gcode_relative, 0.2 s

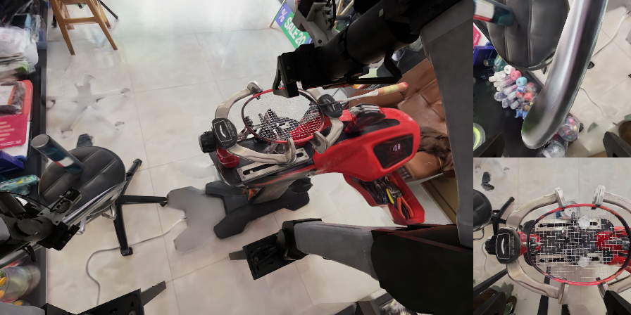R 279 -275 1242, 45 -1 -89, 0 -100 1, 92. L 290 351 810, 36 12 -92, -68 -65 -35, 91. Camera 46 -10 1503, 38 -30 -88, -35 -92 17

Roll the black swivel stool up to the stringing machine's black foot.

T2 G91 G1 X1.3 Y-0.1 Z0.3 A-6.9 B-1.5 C16.6 S91.6
